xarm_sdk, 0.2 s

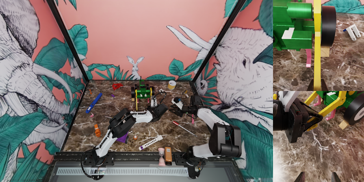R 325 -215 125, 40 73 -56, 87 -49 -1, 35. L 395 -77 82, 88 3 -47, 5 -100 4, 8. Camera -118 71 880, 63 -2 -77, 0 -100 2
right.set_servo_cartesian([325.4, -214.7, 125.3, -179.1, -56.1, 60.1])
right.set_gripper_position(329)
left.set_servo_cartesian([395.4, -77.5, 82.0, 175.2, -62.1, 7.2])
left.set_gripper_position(72)

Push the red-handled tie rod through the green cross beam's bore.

right.set_gripper_position(333)
left.set_servo_cartesian([391.4, -72.9, 68.1, 179.7, -60.1, 2.8])
left.set_gripper_position(0)
